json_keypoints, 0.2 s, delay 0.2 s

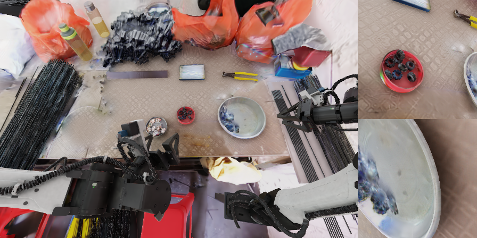R 303 -383 91, 17 63 -75, -23 -72 -66, 39. L 161 20 173, 88 -22 -43, -1 -89 45, 94. Camera 42 -73 593, 40 11 -91, 13 -99 -6
{"right": {"points": [283.0, -458.9, 181.3, 310.0, -361.4, 110.2, 296.6, -404.1, 71.3]}, "left": {"points": [55.9, 46.1, 224.5, 160.7, -31.3, 198.7, 161.6, 70.3, 147.7]}}

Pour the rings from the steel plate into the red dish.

{"right": {"points": [280.7, -456.2, 197.5, 307.8, -357.7, 127.7, 296.1, -400.7, 88.0]}, "left": {"points": [55.9, 46.1, 224.4, 160.7, -31.4, 198.8, 161.5, 70.1, 147.6]}}
